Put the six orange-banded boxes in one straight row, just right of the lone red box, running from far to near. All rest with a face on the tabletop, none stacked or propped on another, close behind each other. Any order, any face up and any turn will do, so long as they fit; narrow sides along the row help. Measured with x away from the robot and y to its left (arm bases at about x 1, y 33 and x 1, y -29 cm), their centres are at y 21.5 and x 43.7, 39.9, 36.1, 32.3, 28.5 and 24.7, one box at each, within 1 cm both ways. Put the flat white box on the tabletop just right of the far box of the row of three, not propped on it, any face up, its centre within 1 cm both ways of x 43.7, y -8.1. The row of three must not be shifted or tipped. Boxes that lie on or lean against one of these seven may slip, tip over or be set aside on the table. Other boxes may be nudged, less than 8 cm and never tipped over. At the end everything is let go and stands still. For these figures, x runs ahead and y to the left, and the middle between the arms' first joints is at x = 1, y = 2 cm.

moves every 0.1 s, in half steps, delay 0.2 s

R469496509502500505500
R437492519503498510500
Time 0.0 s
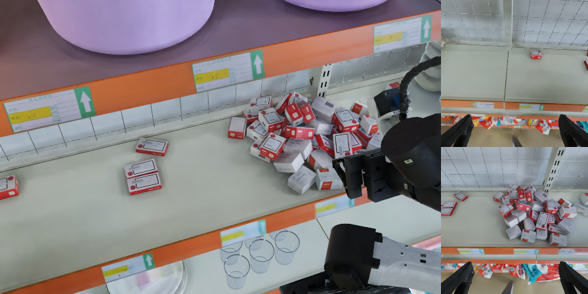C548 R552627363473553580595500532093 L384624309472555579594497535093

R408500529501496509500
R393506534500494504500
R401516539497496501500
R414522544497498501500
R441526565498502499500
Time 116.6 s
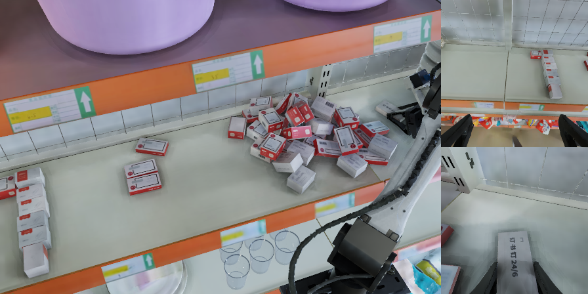C548 R604681447449546573582500558038 L384624309472555579594497535093

hold
R498500499500500500486
R500500500500500500486
R500500500500500500490
R500500500500500500490
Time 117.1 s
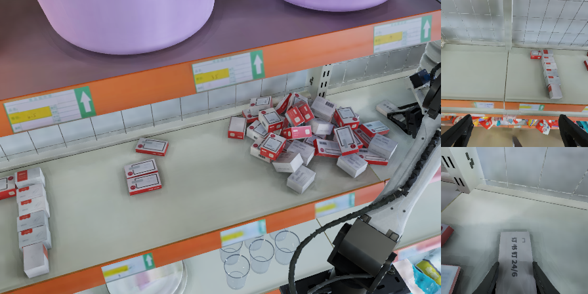C548 R604681447449546573582500558035 L384624309472555579594497535093

R500500500500500500490
hold
R500502500
R500502500
R500500500
R512458490513498501490
R524414481525498501490
R525400469528498504490
R526388461529498507490
R485372456524494509490
R442366456519490512490
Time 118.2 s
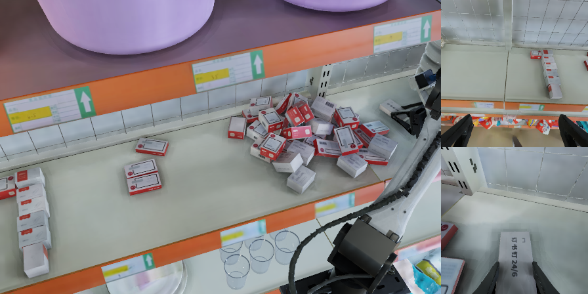C548 R607677444449541575582498557035 L384624309472555579594497535093

R396358447514488514490
R369352445512486513490
R353364443507484509490
R349380442504484506490
R344402442503482503490
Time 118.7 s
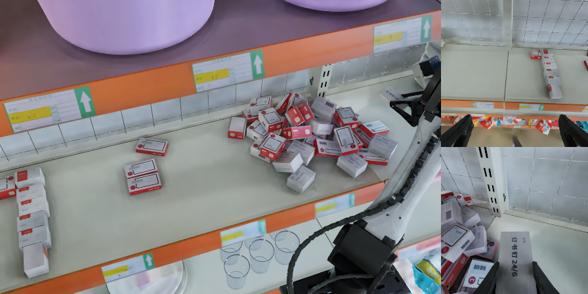C548 R591657434443536574579499561035 L384624309472555579594497535093

R342418442502482501490
R340438443500480496490
R341450441498480493490
R342466442500478489490
R344478442498476489490
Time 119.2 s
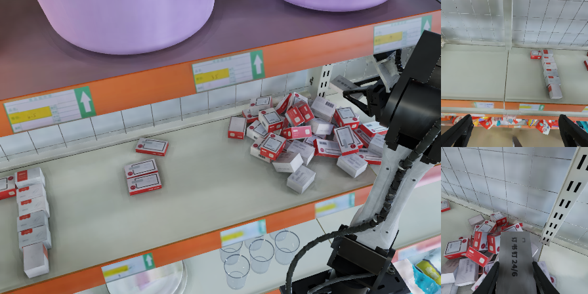C548 R557643423432538563568499573035 L384624309472555579594497535093

R349494442499474487490
R351506443497474486490
R355518438499474487490
R358522439499474485490
R364526437501476487490
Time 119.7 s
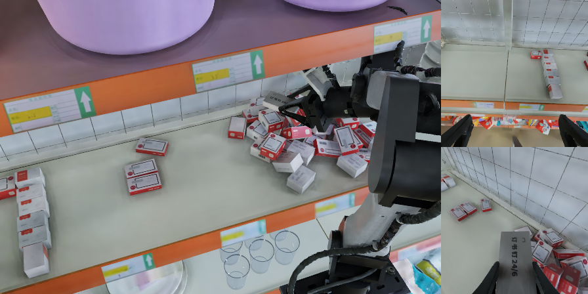C548 R521644408422546543547497588035 L384624309472555579594497535093

R365528438502476488490
R366542429501476487490
R365552427498476489490
R370548424499478491490
R374540426502478494490
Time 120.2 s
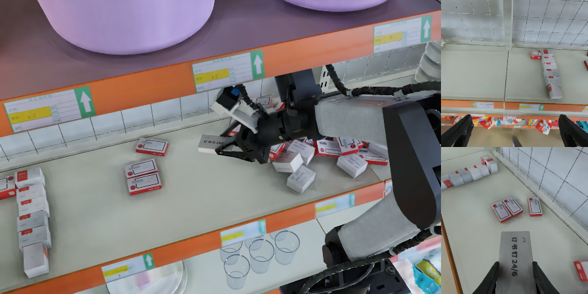C548 R490655389420557516519499598035 L384624309472555579594497535093

R380512432510482502490
R383494442514484508490
R398488454513488509490
R406486460513490511490
R428496470509494510490
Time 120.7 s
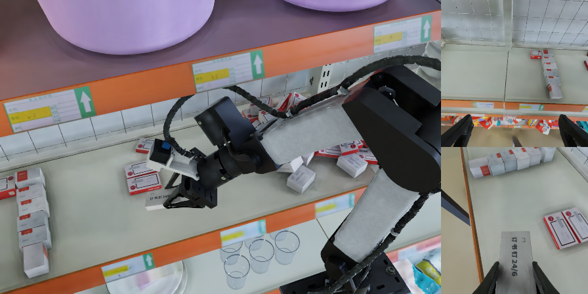C548 R467667368424565497497502600035 L384624309472555579594497535093

R447508471508494507490
R468512483505498504490
R479510492501498503490
R486494503
R486482508503502508490
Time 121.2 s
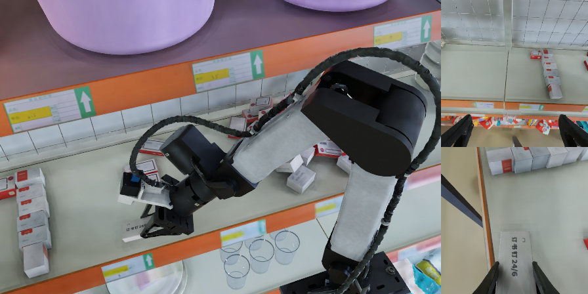C548 R460675359427568492490502600035 L384624309472555579594497535093

R484474509505502510490
R484472509506502511490
R484472509505502510490
R484472509505500510490
R484472507505500510490
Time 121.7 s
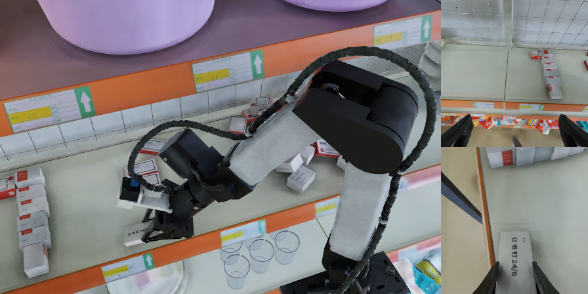C548 R460676359428569492491502600035 L384624309472555579594497535093

R486474508505500510490
R490478505503500508490
R492484503502500505490
R496492500
hold
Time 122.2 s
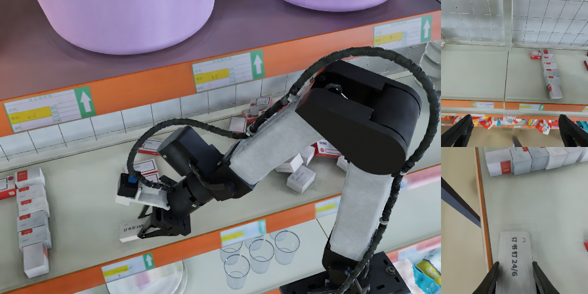C548 R458673360426566493491500600035 L384624309472555579594497535093

hold
hold
R496508500500500504490
R490514503502500507490
R490528503501500509490
R499548497
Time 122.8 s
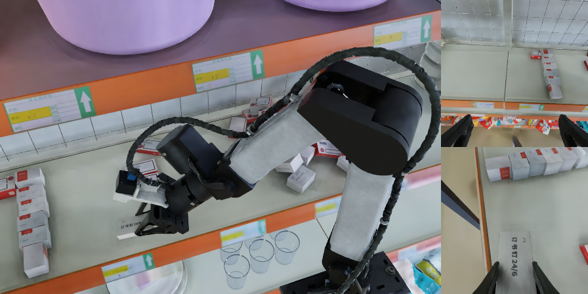C548 R456671361423564495491498600035 L384624309472555579594497535093

R509560493494500498490
R513556494493500495490
R511540494495500496490
R511530494495500496490
R514526492495500496490
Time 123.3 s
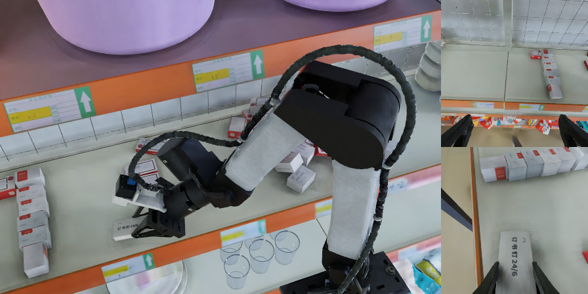C548 R455676362421562495492497600035 L384624309472555579594497535093

R516528493494500493490
R518530492494500493490
R519532490495500492490
R516528491494500493490
R510516495495500496490
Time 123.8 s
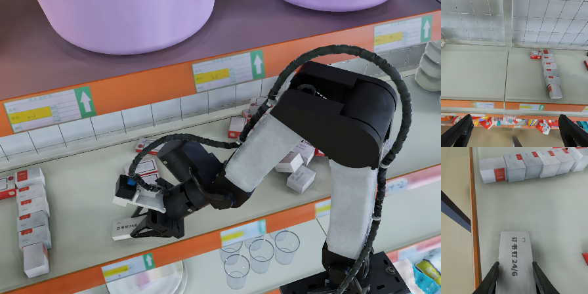C548 R456677361421562495492498600035 L384624309472555579594497535093

R503506499
hold
hold
hold
hold
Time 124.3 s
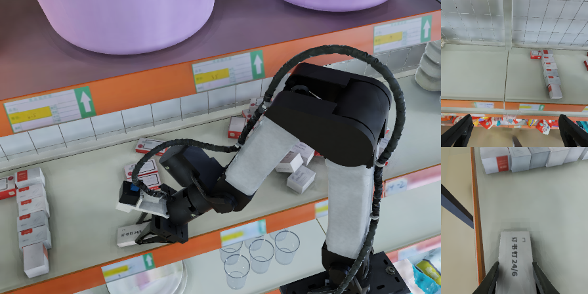C548 R457680360422563494492500600035 L384624309472555579594497535093

R500500500501500498514
R502500501501500498514
R502500501501500498511
hold
hold
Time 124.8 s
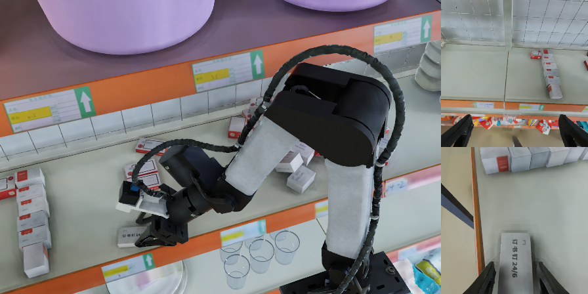C548 R457679360422563494492500600048 L384624309472555579594497535093

hold
R499470515506500500500
R494438526511502504500
R496426526514502503500
R500428523513502501500
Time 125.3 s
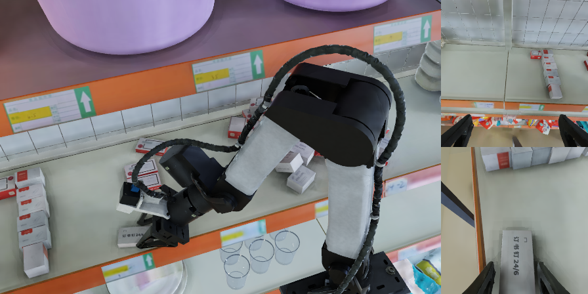C548 R457679360424564493492501600048 L384624309472555579594497535093

R509454505510498491500
R516474491506494483500
R518482481512486475500
R516482476519478469500
R517506462522462459500
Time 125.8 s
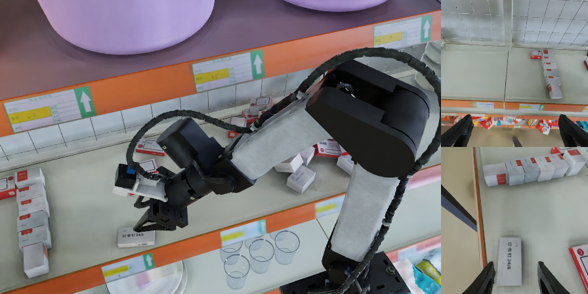C548 R458669362425567495490496599048 L384624309472555579594497535093

R522534453522452448500
R529542451525448445500
R534542451527446446500
R535526453529444451500
R533514459530442456500
